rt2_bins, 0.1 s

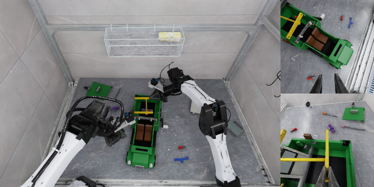R 471 5 146, -4 85 -52, 100 -1 -9, 6. L 201 142 238, 23 -53 -81, -92 -40 0, 23. Camera -111 65 899, 63 0 -78, 0 -100 0

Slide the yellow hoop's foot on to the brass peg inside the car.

0 120 136 129 130 128 134 255 128 128 128 128 128 128 189
